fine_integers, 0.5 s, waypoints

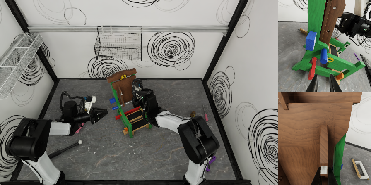R 460 -38 193, 85 45 -28, 47 -88 0, 8. L 364 127 136, 38 -91 -16, -77 -41 50, 21. Camera -125 -53 897, 64 -1 -77, -1 -100 1
45971,-3773,19271,-22339,-5591,-16812,798,36413,12671,13558,17562,-5897,10355,2122

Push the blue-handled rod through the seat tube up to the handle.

45839,-3907,18883,-22313,-5599,-16784,3418,37644,17175,14553,20366,-905,8279,9314
